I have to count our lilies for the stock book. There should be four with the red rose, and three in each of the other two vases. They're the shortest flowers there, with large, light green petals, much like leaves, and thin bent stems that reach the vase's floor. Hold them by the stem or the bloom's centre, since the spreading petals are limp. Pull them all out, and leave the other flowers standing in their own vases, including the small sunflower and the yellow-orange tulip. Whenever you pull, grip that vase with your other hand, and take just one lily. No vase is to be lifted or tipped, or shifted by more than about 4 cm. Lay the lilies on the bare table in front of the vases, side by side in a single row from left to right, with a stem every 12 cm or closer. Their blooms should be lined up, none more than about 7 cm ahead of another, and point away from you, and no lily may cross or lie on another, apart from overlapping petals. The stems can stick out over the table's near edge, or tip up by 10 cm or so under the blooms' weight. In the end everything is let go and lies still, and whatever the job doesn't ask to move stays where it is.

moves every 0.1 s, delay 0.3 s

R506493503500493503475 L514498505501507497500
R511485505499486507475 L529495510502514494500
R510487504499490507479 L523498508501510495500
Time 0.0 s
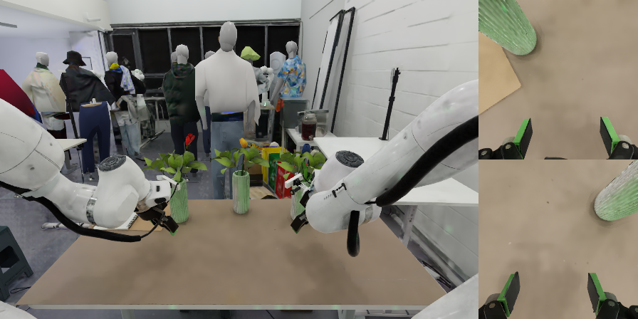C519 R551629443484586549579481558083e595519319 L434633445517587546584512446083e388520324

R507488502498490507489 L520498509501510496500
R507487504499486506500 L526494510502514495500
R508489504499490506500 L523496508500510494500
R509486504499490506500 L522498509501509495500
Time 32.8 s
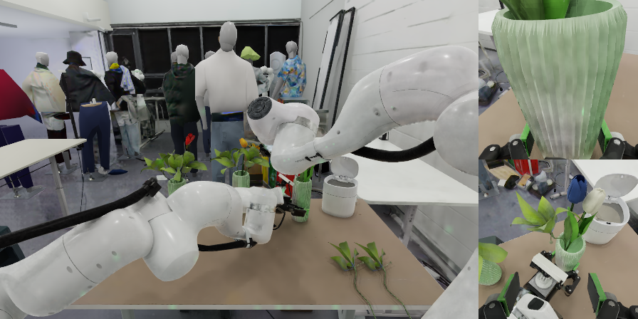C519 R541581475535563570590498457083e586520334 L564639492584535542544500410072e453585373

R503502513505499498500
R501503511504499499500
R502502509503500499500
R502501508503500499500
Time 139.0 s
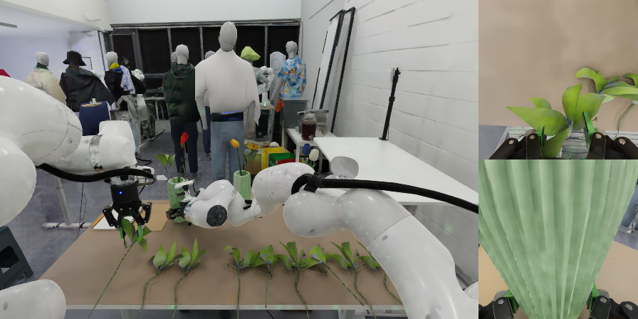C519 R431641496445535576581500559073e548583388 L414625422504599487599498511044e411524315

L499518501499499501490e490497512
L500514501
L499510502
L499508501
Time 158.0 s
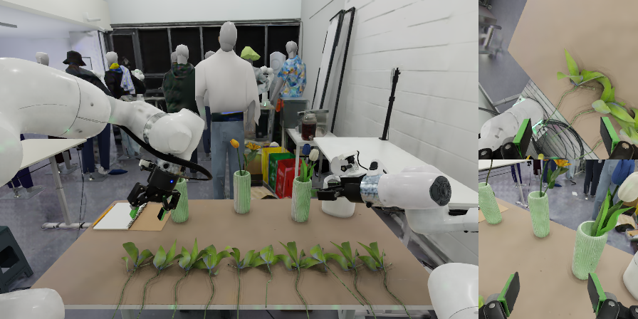C519 R563598449444534576581501559083e660553322 L423608421455587481565547559083e403521330

L465488499
L479492499
L486496498
L485496499
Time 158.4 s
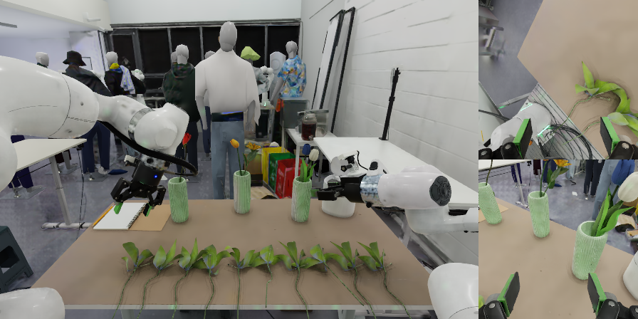C519 R563598449444534576581501559083e660553322 L413604420455587481566547559083e403521324

L481494500
L486495499
L490497499
L491498499
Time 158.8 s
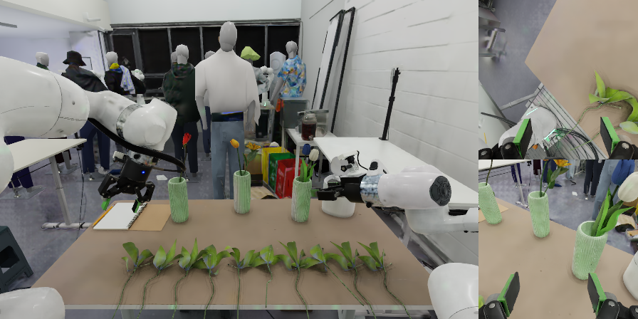C519 R563598449444534576581501559083e660553322 L406602420455587481566547559083e404521321

L492498499
L492498499
L492497499
L492498499
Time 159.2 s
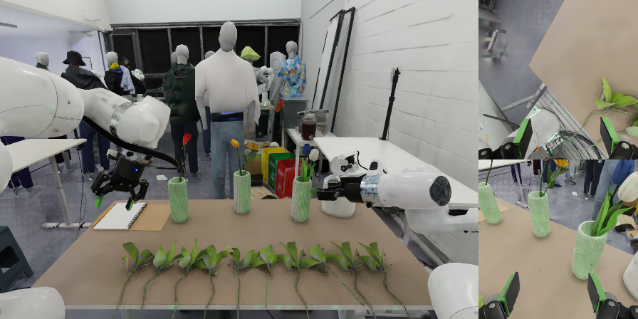C519 R563598449444534576581501559083e660553322 L402600420455587481566547559083e404521319

L495499499
L498500500
hold
hold
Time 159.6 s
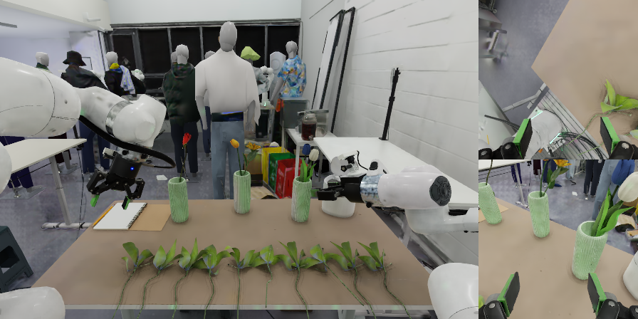C519 R563598449444534576581501559083e660553322 L399599420455587481566547559083e404521318

hold
hold
hold
hold
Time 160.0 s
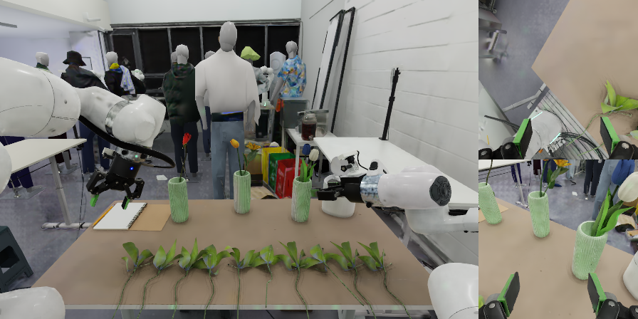C519 R563598449444534576581501559083e660553322 L399599421455587481566547559083e404521318

hold
hold
hold
hold
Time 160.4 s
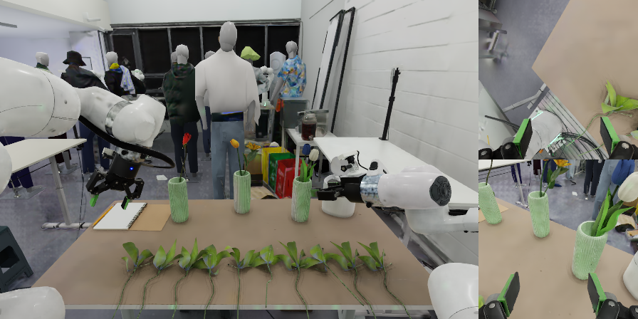C519 R563598449444534576581501559083e660553322 L399599420455587481566547559083e404521318

hold
hold
hold
hold
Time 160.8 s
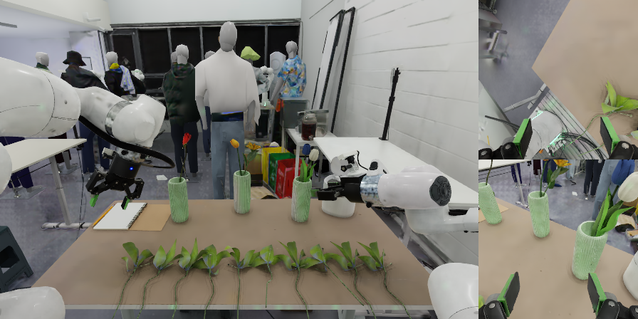C519 R563598449444534576581501559083e660553322 L398599420455587481566547559083e404521318

hold
hold
hold
hold
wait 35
done
